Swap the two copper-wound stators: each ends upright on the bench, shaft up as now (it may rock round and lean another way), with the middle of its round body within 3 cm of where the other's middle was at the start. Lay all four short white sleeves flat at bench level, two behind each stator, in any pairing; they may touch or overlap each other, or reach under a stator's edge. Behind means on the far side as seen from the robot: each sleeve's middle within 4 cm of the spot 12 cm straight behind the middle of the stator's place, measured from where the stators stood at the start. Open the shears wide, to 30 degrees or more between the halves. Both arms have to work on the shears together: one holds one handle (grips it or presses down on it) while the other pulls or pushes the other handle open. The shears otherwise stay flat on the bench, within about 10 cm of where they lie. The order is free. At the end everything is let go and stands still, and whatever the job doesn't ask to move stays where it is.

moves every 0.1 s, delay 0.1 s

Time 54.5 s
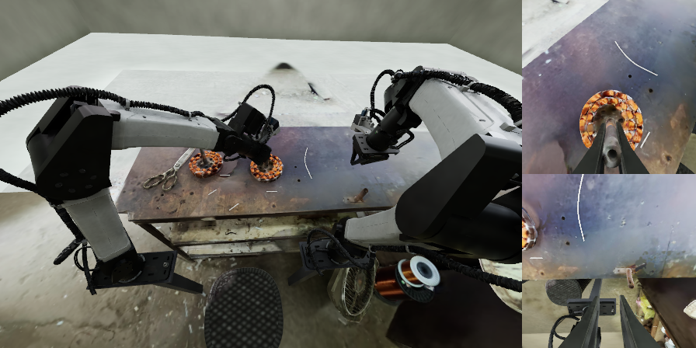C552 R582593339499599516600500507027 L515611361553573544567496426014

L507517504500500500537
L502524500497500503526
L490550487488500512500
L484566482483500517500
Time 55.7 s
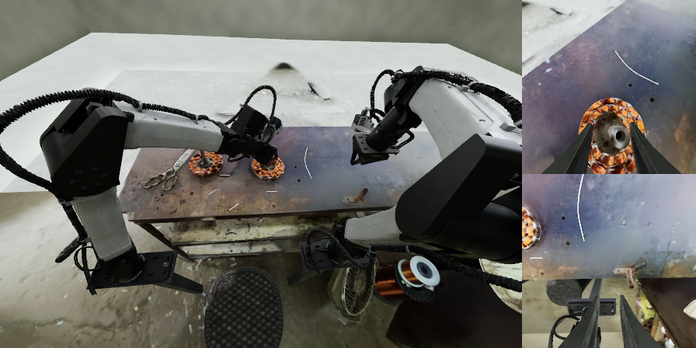C552 R582593339499599516600500507027 L518611364555569547567496426049

L463443471497500503500
L450458464489501512495
L437484458480501523495
L427518452471502534491
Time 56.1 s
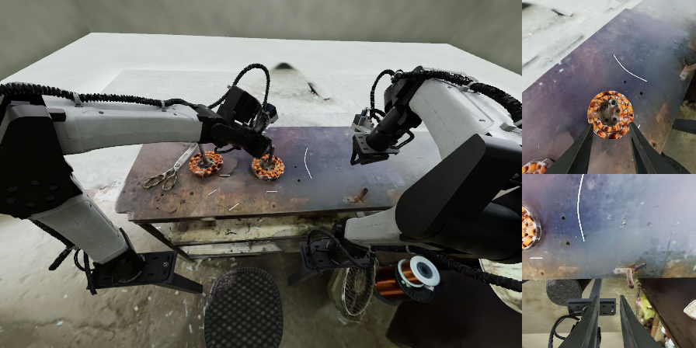C552 R582593339499599516600500507027 L511596358554570546567497426046

L418538448467503539493
L412547443466504540492
L410549442467504539495
L414550445469504537493
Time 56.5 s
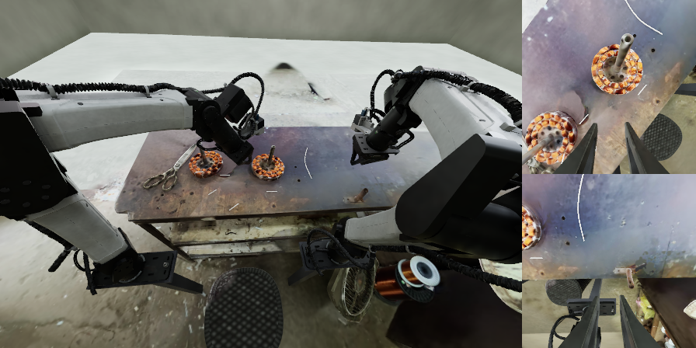C552 R582593339499599516600500507027 L491606346528593523567498426034

L415554446469504537495
L427550454470504535494
L438540462471504532500
L452529474478504524500
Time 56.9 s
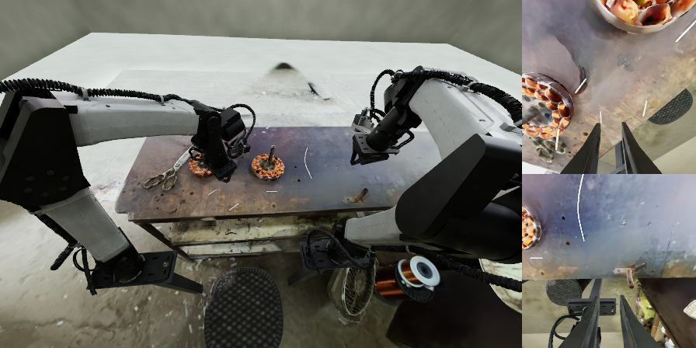C552 R582593339499599516600500507027 L477620339504600504567500426027

L460520483484503517500
L467509488489503511500
L471506488491502509500
L475504486491502508500
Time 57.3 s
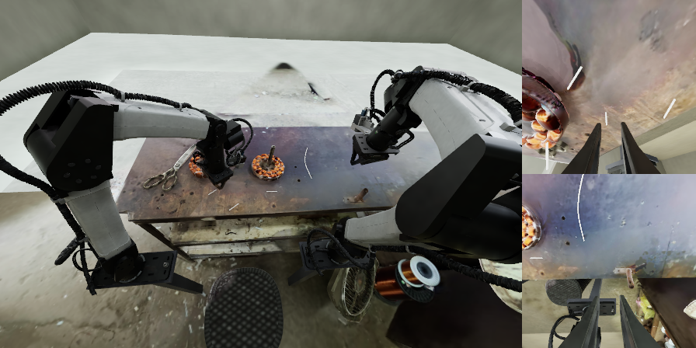C552 R582593339499599516600500507027 L470628338493600496566501425026

L478503485491502507500
L480501484491502507500
L480500484491502507500
L480500483491502507500
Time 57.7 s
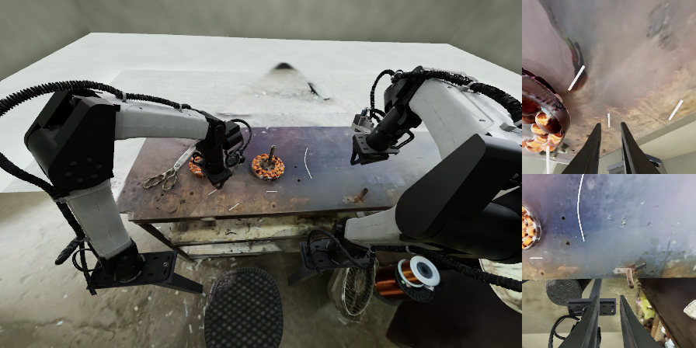C552 R582593339499599516600500507027 L470629339493600496566502425026

L480500483491502507500
L481500483491501507500
L483499483492501507500
L486498484492501506500
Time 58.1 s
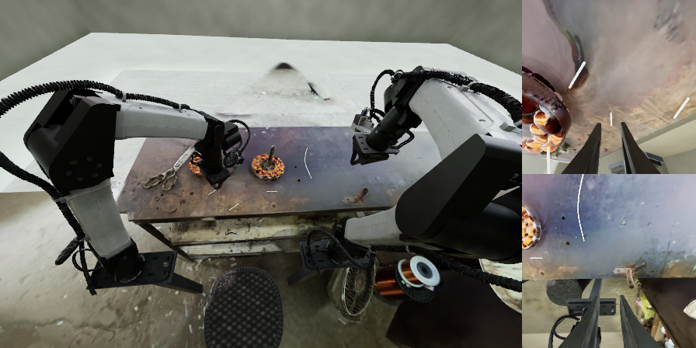C552 R582593339499599516600500507027 L467629338491599494565502424026

L489498486493500505500
L492498489495500504500
L495498493497500502500
L498498497
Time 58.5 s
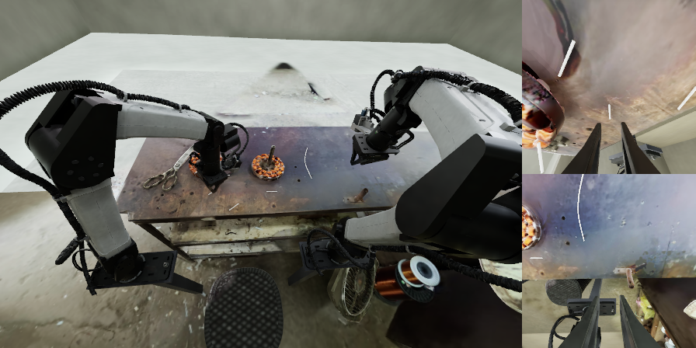C552 R582594339499599516600500507027 L465629335487599489564500424026

hold
hold
hold
hold
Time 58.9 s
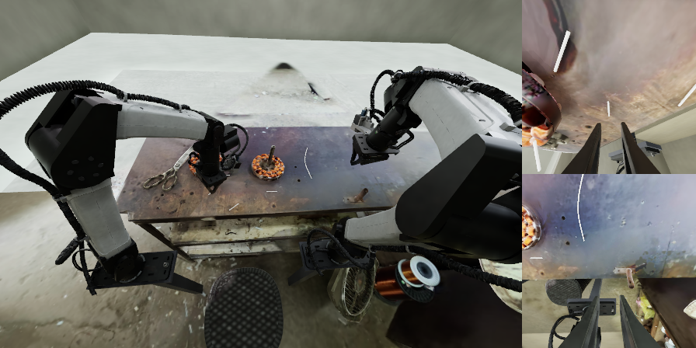C552 R582594339499599516600500507027 L464629334486598488564500423026

L501499501
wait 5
L501505503501500499495
L500511504501499499495
L501513505501499499493
L502514506501500499493
L504515506501500499495
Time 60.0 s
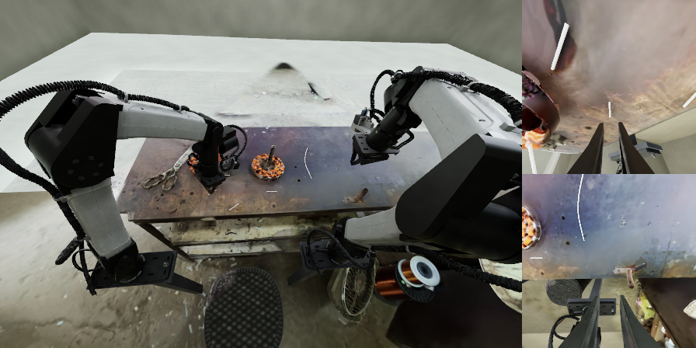C552 R582594339499599516600500507027 L463630334486598488565500424017

L503516505
L503516504
L503515504
L503512504
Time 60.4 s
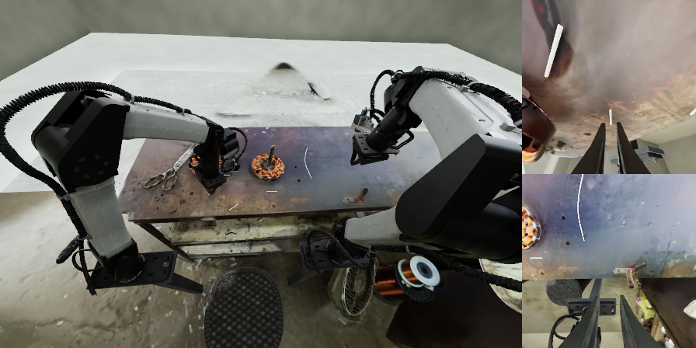C552 R582594339499599516600500507027 L463633335485598487565500424015

L503510504
L503507504501500499495
L503506504501500499495
L503506504501500499495
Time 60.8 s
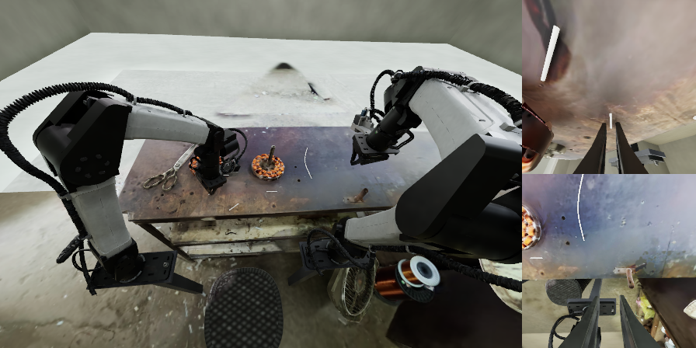C552 R582594339499599516600500507027 L463634335486598487565500424012

L503506504501500499495
L503506504501500500495
L503506504
L503506504
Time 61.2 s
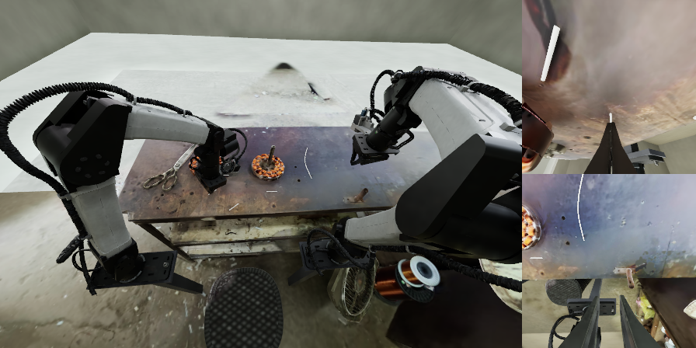C552 R582594339499599516600500507027 L463634335486598487565500424000

L503506503
L503497503
L503487503
L503478503
L503470503
L502470502
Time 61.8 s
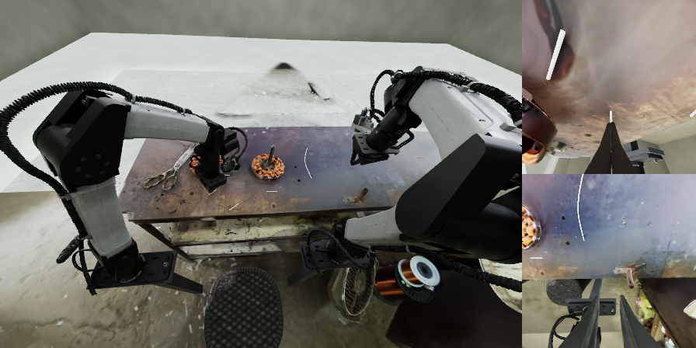C552 R582594339499599516600500507027 L464631336486598487565500424000

L501472500
L500477499
L500481500
L501483501
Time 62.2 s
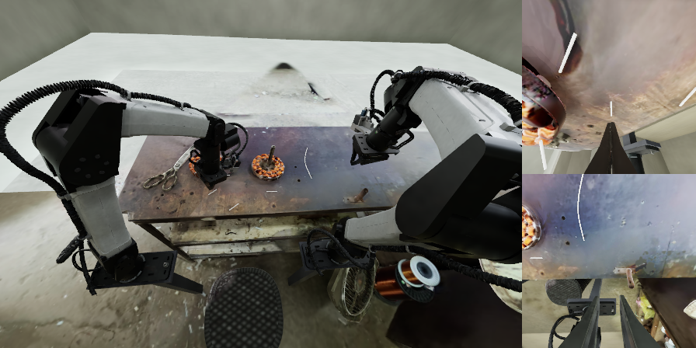C552 R582594339499599516600500507027 L464628335485598486565499424000

L502484501503500498500
L502484502503500498500
L502484502503500498500
L502487502503500498500
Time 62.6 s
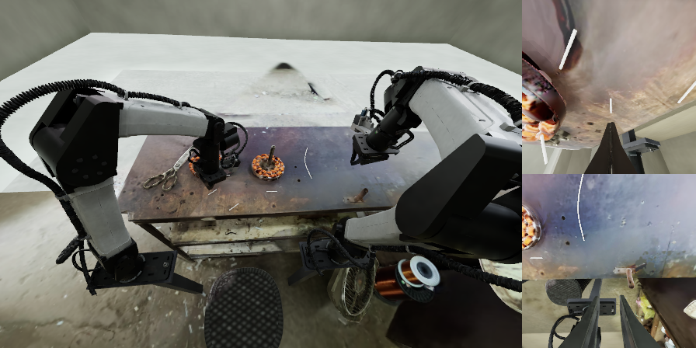C552 R582594339499599516600500507027 L464627335485598486565499424000

L502492501
L501498500
hold
hold
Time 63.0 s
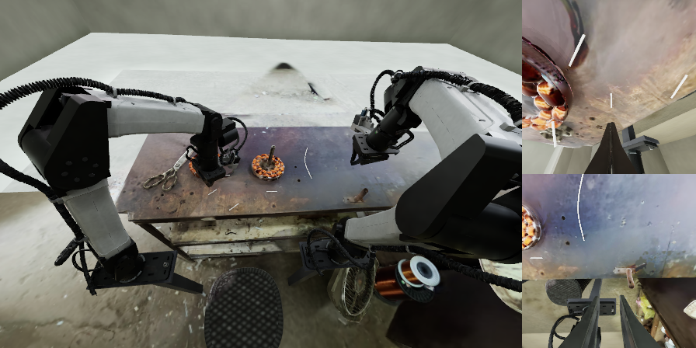C552 R582594339499599516600500507027 L464624336486598488565500424000

hold
L501507501500500500516
L501513501500500500516
L501516501500500500518
L501519501500500500509
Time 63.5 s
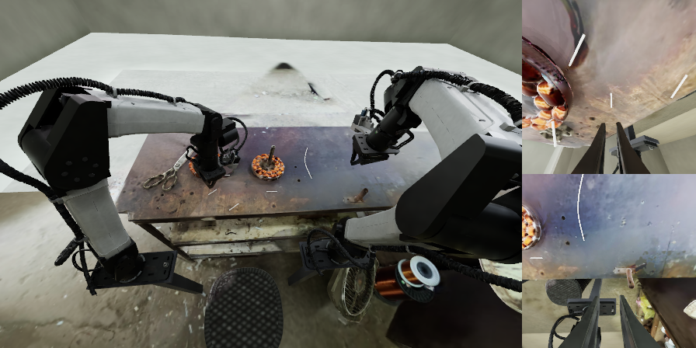C552 R582594339499599516600500507027 L464624336487598489565500424017

L500518500
L500517500
L500515500
L500515500
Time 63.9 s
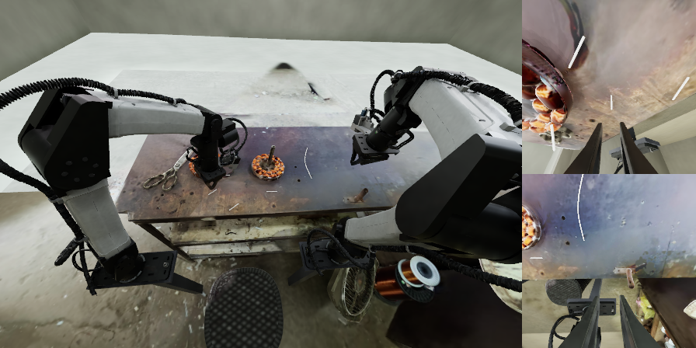C552 R582594339499599516600500507027 L464625336487599489565500424024

L500515499
L500515499
L499513499
L500510500
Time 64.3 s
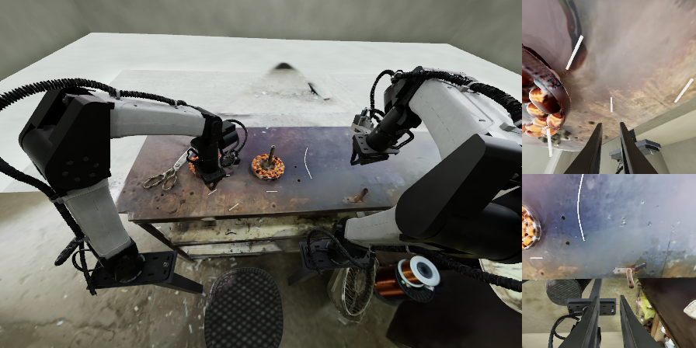C552 R582594339499599516600500507027 L464627336487598489565500424024

L500505500
L500502500
hold
hold
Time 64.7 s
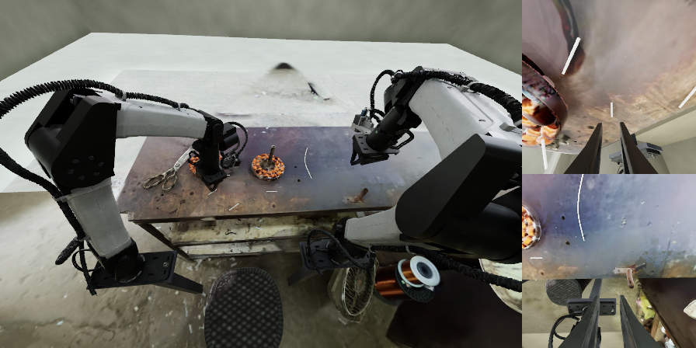C552 R582594339499599516600500507027 L464629336487599489565500424024

hold
L500506500499500501495
L500511500499500500495
L500513500499500500493
L501512500
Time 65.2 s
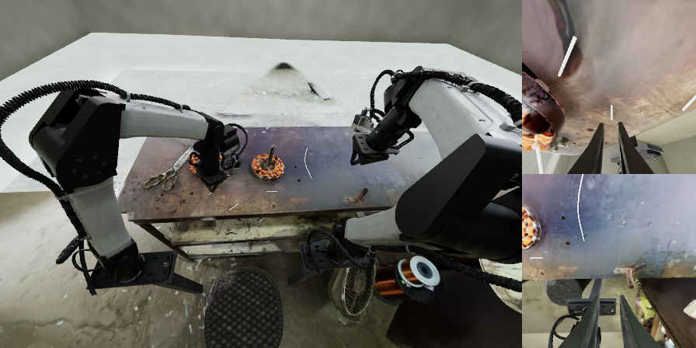C552 R582594339499599516600500507027 L464631335486598488565500424017

L502509502
L502508502
L502508501
L502508501
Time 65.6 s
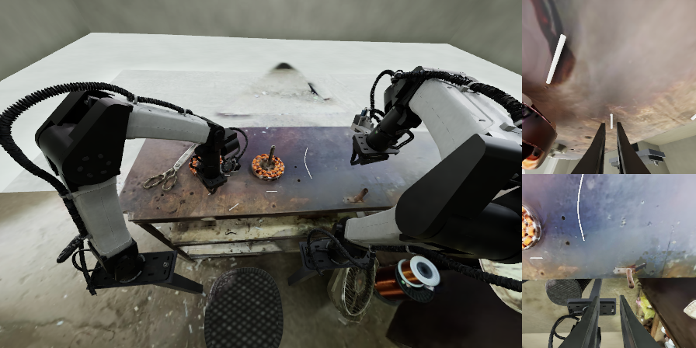C552 R582594339499599516600500507027 L464634335486598488565500424015

L502508501
L501509501
L501509501
L501509501
L501508501501500500495
L501508501500500500495
L501508501500500500495
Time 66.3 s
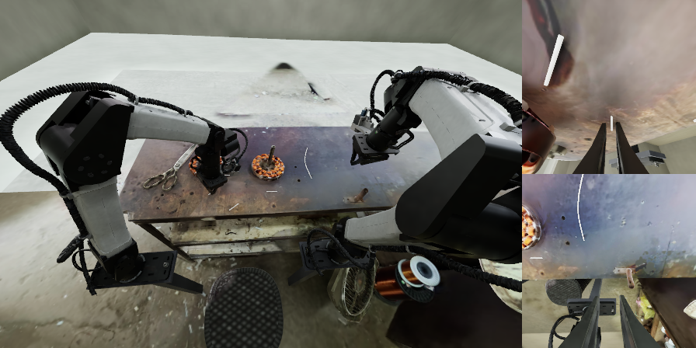C552 R582594339499599516600500507027 L464634335486598488565500424011

L501508501500499500495
L501508501500500500495
L501508501500500500495
L500508501
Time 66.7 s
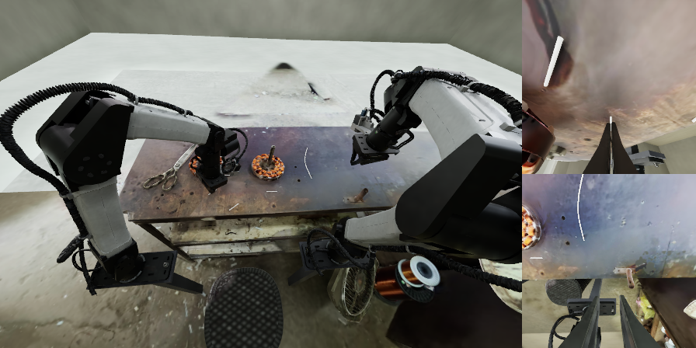C552 R582594339499599516600500507027 L464634335487598488565499424001

L500508501
L500502501
L500495501
L500486502501500500506
L500476502
L500471501
L500465501
L499467500
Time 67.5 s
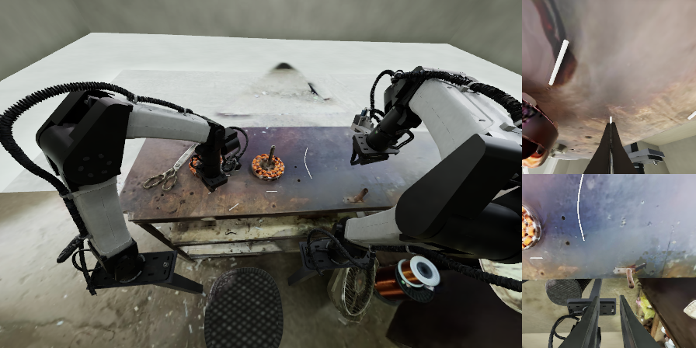C552 R582594339499599516600500507027 L465632336486598488565499424001

L498469499
L498473499
L498474499
L499475500
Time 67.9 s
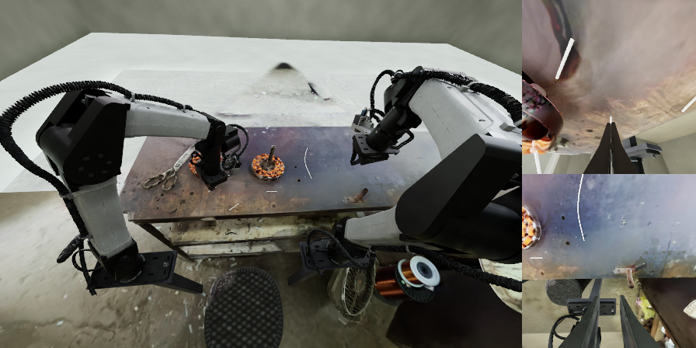C552 R582594339499599516600500507027 L464631336485598486565499424001

L500476501
L500476501
L500476501
L500479501
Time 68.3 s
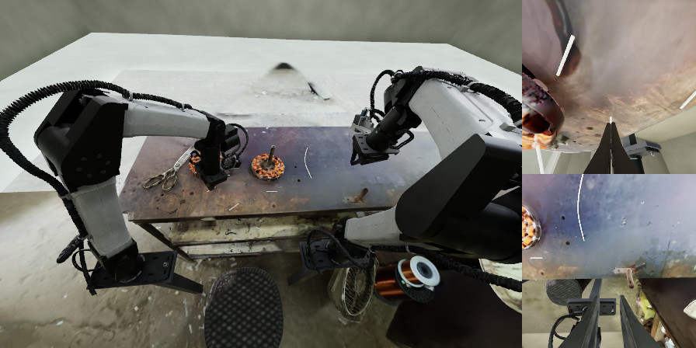C552 R582594339499599516600500507027 L464629336486598487565499424001

L499488499
L498497498
L499502498
L500502499
